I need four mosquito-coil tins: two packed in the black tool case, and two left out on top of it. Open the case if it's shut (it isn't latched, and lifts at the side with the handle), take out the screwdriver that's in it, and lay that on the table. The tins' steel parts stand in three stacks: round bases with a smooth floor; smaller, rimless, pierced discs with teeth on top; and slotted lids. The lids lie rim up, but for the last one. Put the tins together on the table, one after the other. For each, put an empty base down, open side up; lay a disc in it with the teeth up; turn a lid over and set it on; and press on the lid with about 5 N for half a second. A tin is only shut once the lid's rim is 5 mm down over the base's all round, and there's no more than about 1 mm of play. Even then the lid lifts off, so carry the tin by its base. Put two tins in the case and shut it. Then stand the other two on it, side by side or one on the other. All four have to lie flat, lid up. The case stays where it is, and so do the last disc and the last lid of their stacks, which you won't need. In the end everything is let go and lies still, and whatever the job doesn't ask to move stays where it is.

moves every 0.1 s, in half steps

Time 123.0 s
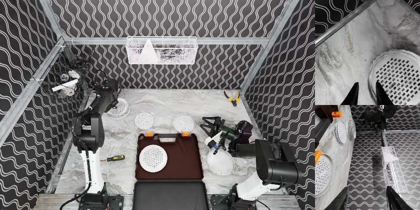C550 R553675368413501549500400503061 L416695406457584534564502577030

L498566500
L500570500
L500556504502500498494
L502546506504500498494
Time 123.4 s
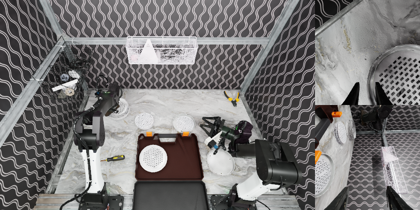C550 R553675368413501549500400503061 L416704405457584533564503577027

L502530504
L502522504
L502516502
L502516498
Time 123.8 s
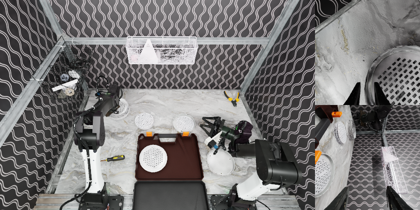C550 R553675368413501549500400503061 L416705406457583535564501577025

L504518496
L504518496
L504516496
L502510498
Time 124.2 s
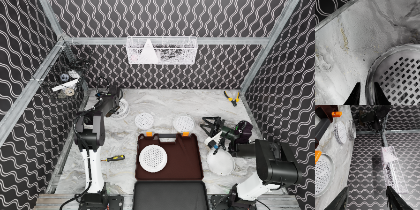C550 R553675368413501549500400503061 L416706406457583534564501577025

L502506498
hold
hold
hold
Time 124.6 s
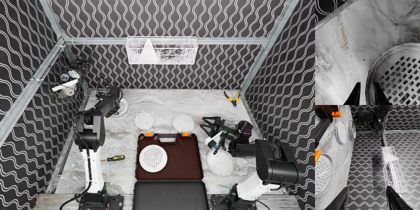C550 R553675368413501549500400503061 L416707406457584534564502577025

hold
R477500513 L502500500500502500476
R454498527 L502498500500502500476
R438500536 L502498500500500500491
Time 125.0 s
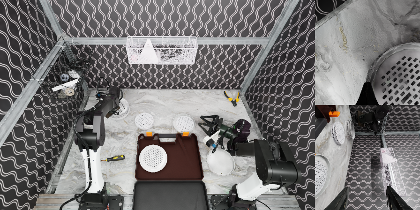C550 R549673370412500548500400500061 L416707406457584535564501577003

R434510542
R462518534494508500500
R485518523492508500500
R499518514492508500500 L500470498
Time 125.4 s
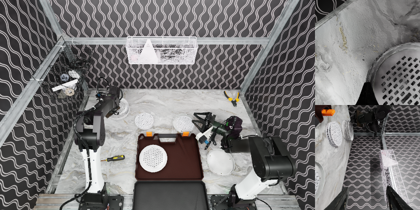C550 R542673373412500548500400499061 L416707406457584535564501577003

R500516508494504500500 L500442498
R498516506494504500500 L518418495500506500498
R498516506494502500500 L536400496502510500498
R498514504494502500500 L577400487506522500498
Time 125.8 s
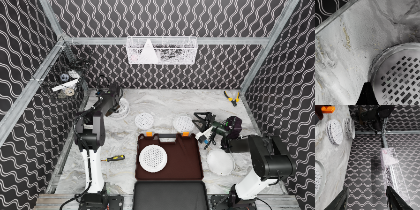C550 R543674374413501550500400501061 L418702404458585532566504575003

R498510500 L621402481508532500498
R496504498 L647408475508540500498
R498504498 L652422467506542500498
L642436464504540500498
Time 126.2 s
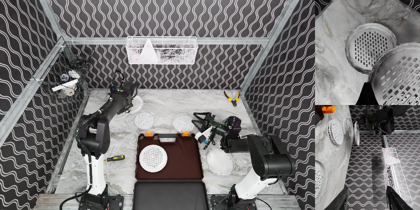C550 R542675374413501550500400501061 L442692401467584542580502560003

L634442462502538500498
L632440464504538500498
L636432466504538500498
L638420470508540498498
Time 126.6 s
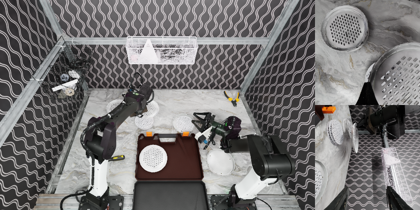C550 R542675374413501550500400502061 L462690395474586545590505543003

L641412476510540495498
L641420474508538496499
L639430472506538498498
L623450475502534500498
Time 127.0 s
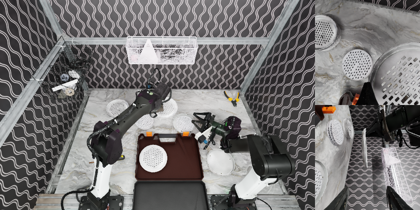C550 R542675374413501550500400502061 L490676391490583554598499520003

L607472476498532504498
L559488484496520504498
L526492492498510504498
L502492500
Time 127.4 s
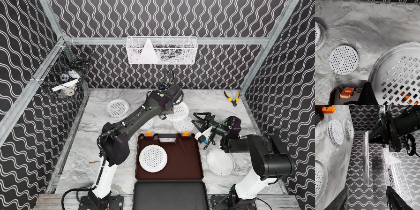C550 R542675374413501550500400502061 L501675387495584554600501509003

L496488506
L498486508
L501486510
L501488510
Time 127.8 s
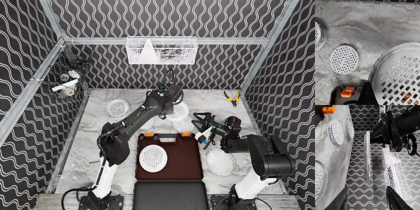C550 R542675374413501550500400502061 L501674387495584554600501508003

L498492506
L496498504
L496500504
L496500502
hold
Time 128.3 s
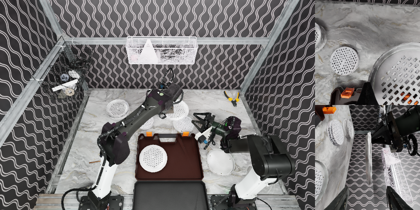C550 R542675374413501550500400502061 L501674387495584554600501508003

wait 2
R477494515502500498500
R454488529504500494500
R436486540504500494491
R435484546506502494491
R462494536504504496494
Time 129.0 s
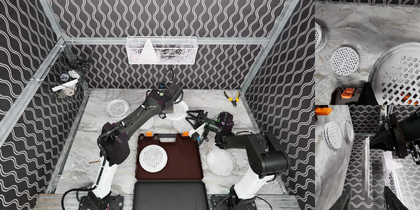C550 R533674378412503548498400502053 L501674387494584554600501508003

R483498525502506496500
R497496514504506498460
R497488510506504498460
R496486508506502498466
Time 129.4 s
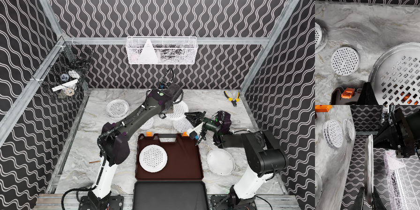C550 R532676380413504549497400503013 L501674388494584554600502508003

R494488508506502498487
R496488506506502500489
R498488506506502500489
R498488506506502500489
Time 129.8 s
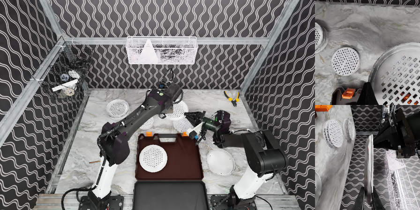C550 R532676380413505549496400503011 L500674388494584555600502509003

R498488504 L504500498
R498490504 L504500498
R500490502 L504502498
R500490502
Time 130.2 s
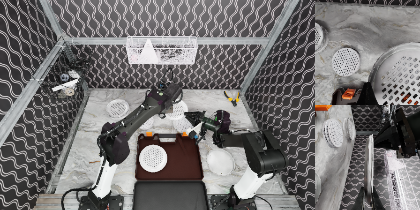C550 R532675380413505550496400503011 L500674388494583555600502509003

R500490502
R500490502
R500490502
R502490502
R500490502
R500490500
R500492500
R500492500
R500492500
R500492500
R500492500
R500492500
R500492500
R500494500
R500494500
R500494500
R500494500
R500494500
R500494500
R500494500
R500494500
R500494500 L498500498498500500523
R500494500 L498500498498500500523
R500496500 L500500498498502500516
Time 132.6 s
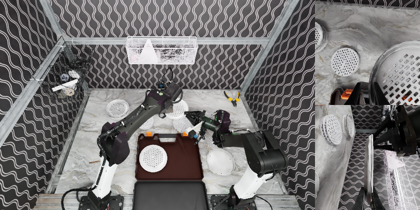C550 R532675381414504552496400501011 L500674388494583555599500510024

R498496496
R498496494 L501478482
R498498494 L502456468500504500500
R498498496 L496464474501508488500
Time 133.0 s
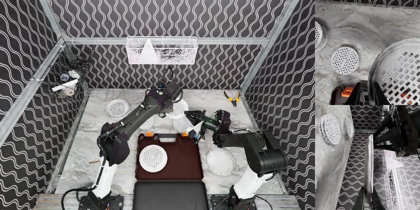C550 R532674381414503551496400499011 L500672387495584554600500510024

R500504496 L493478484507510476500
R500510496492498500490 L486500507505514458500
R502514498492500500490 L490516531505518444500
R502514500492502498490 L491528553498522436500
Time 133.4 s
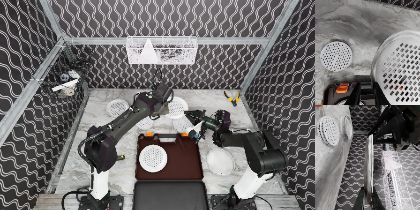C550 R531673381413502550496400498011 L499672383513584552598481505024

R502512500494502500490 L493538556492524436500
R502508498 L493546554480526441500
R500502494 L485550551471526446500
R511500487469496518490 L479562549459526452500
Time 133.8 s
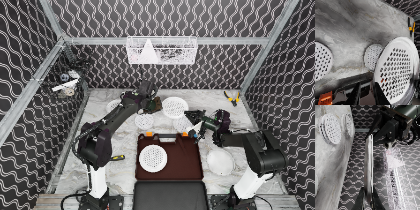C550 R532674382415504552496400501011 L500675389550577539585447498025

R523500479438496536490 L471572552450526461500
R525498476405496554490 L464574542450522475500
R525492478384496563490 L458572529451520487500
R519484489372498566490 L447562519468508504500
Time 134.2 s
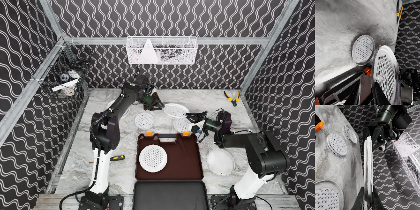C550 R534677380413508550519413546012 L502679395574567508567425502025

R516478497366500566490 L441558516481500513500
R517482511360508564490 L446554503489496519500
R511516513343508561490 L476528501499500512500
R507552510327508558490 L490512505506502508500
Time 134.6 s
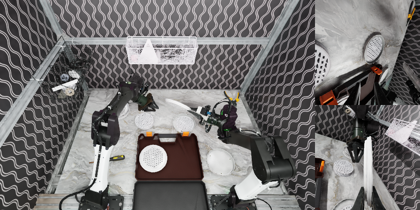C550 R536666381412504547539450578012 L494686397571571504570429511025

R507562512323510555490 L496510508508502508500
R513562513321514553490 L496508508508502506500
R517566511321516551490 L498506506506502504500
R527576510322516545490 L500504506
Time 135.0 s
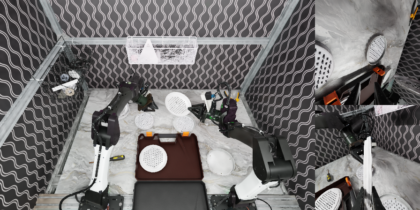C550 R537666384411513543545533583012 L493687397569573505572431509025

R535588510322516541490 L502502504
R539598510332514532490 L502502504
R540610504341512527490
R538612494355510521490
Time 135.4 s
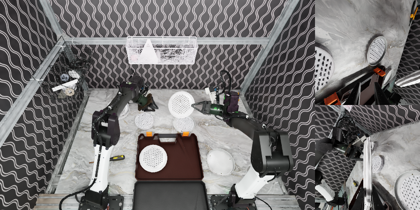C550 R542669389410522539540579546012 L494687397568573505572431508025

R537608488369508516490
R539602486394500510490
R541600484416492507490
R541598480438484504490
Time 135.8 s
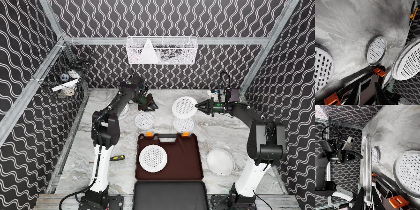C550 R548676394410532530536593507012 L494687397569573506572431507025

R539596476454478503490
R522576465464480504490
R507558455470486506490
R497542450472490508490
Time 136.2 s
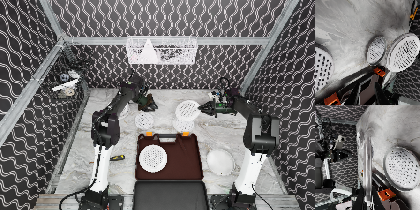C550 R554684395409536522537593500012 L494687397569573506572431507025

R496532460476492507490
R496532464476494507490
R496532466476494505490
R496532470476496505490
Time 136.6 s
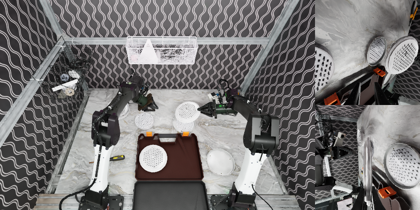C550 R554685393408535519536593499012 L494687397569573506572431507025

R496528474478498505490
R499518480482500503490
R499508484488500503490
R499506488490500501490
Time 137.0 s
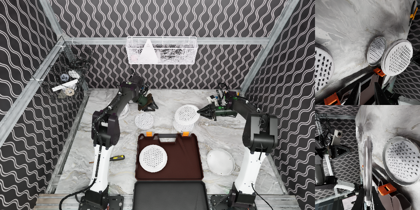C550 R553688391408535516534594494012 L494687397569573506572431507025

R500504492494500500490
R500504496
hold
hold
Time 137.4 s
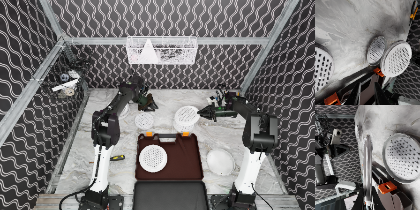C550 R553688390407535515534594492012 L494687397568573505572431508025

hold
hold
R490530509500500504490 L530508498
R483560513503500510490 L558516495
R475584520503500514490 L604532492500500500489
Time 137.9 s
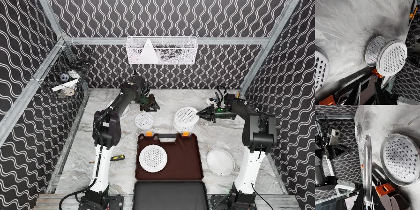C550 R553694390407533515532594490012 L499688397569572505572431508023

R471590524503500514490 L634544492500500500489
R473564526509500512490 L646554495500496502489
R479536523512500507490 L643552506502494504494
R491520519512500503490 L615530519508490502500
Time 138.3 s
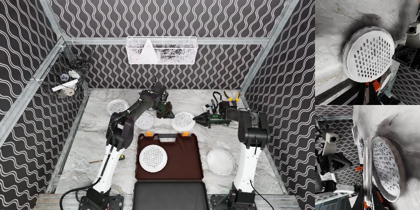C550 R550706391405528515526596489012 L520698391568573498573432508008

R499520514510500501490 L592510529512488499500
R508514508506500502490 L550492527512488499500
R518510503 L518484531512488499500
R524510503503500490514 L498484530510490501500
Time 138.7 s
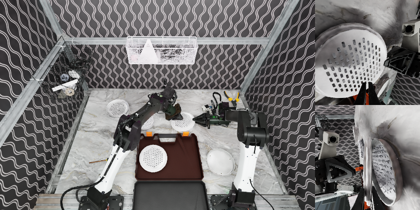C550 R550708392404525515524597492012 L533701391569573500573432508008

R526512502501500482500 L496486526510492501500
R522516505498500470512 L495486524508494502500
R516520503496500462500 L495486522508494500500
R514522501495500456506 L495488520508496500500
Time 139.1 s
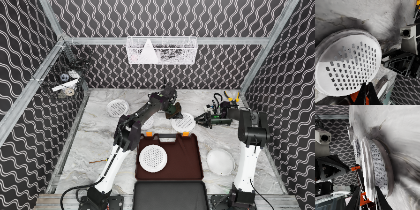C550 R553710392407534514533594490026 L533700393569573503572431508008

R516518503495500454506 L495496512
R524506503498500460507 L494496508
R530492504502500468500 L498496504
R538474500505498476500 L500496500
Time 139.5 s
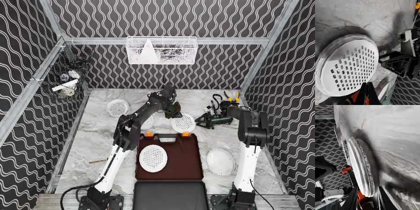C550 R556713390413548512546588486033 L532700394568573505573432508008

R546458499507498480500 L502496498
R556434503509500483500 L502496498
R562420500509500487500 L502496498
R544430499507498490500 L502496498
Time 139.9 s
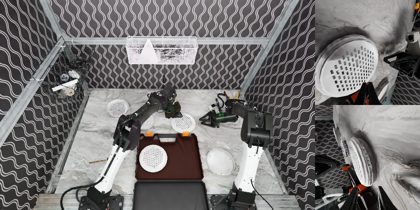C550 R563708391415550513549586486033 L532700394568573505573432508008

R524448497507498490500 L500496498
R508468494505496490500 L500496498
R502476494503496490500 L500496498
R502476498505498490500 L500496498
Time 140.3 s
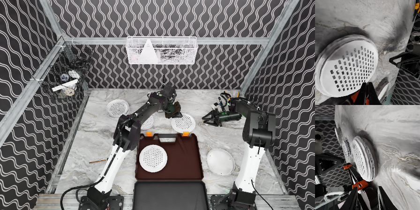C550 R565706390415551513549586486033 L532700394568573505573432508008

R504476500505498490500 L500498498
R502476504508498492500
R500482504506498494500
R498492504
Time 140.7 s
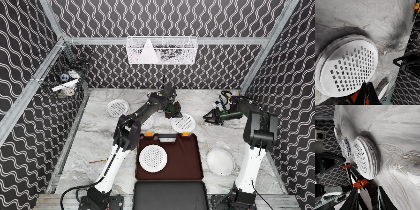C550 R566702390417554514552584489033 L532700394568573505573432508008

hold
hold
hold
hold
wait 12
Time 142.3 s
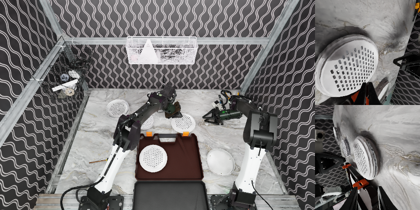C550 R566702390417554513553584489033 L532700394568573505573432507008

R488512503500500502512 L496524496
R476522507500500502512 L492552492
R467532510498500502517 L490562493
R459542510496502502511 L494546502
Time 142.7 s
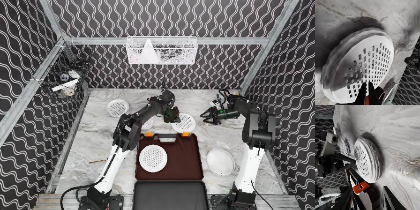C550 R562703392417554514553584491052 L530710391566575501575434510008

R464548508494502502510 L503516514510500493500
R472552506494504502500 L505504520512500493500
R482554503494504502500 L503506516508498496500
R488560499492504502500 L501514510506498496500
